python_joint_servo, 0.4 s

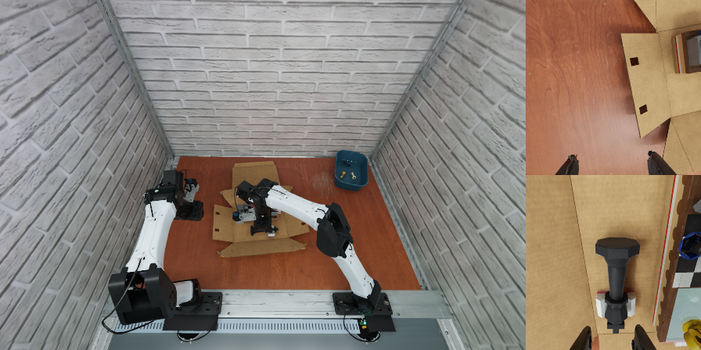R joints 54 132 121 -79 2 -38, 272 57 91, 1 -1 -100, 100 3 1, 32. L joints 8 73 66 -64 8 12, 272 314 179, 32 -9 -94, -10 -99 6, 47. Camera -124 64 901, 63 -1 -78, 0 -100 1
right.servo_j([0.936, 2.306, 2.117, -1.379, 0.032, -0.667])
right.gripper.move(0.032)
left.servo_j([0.142, 1.277, 1.147, -1.120, 0.134, 0.202])
left.gripper.move(0.047)

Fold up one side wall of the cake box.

right.servo_j([0.880, 2.118, 1.931, -1.351, -0.004, -0.429])
right.gripper.move(0.033)
left.servo_j([0.098, 1.248, 1.069, -1.177, 0.156, 0.062])
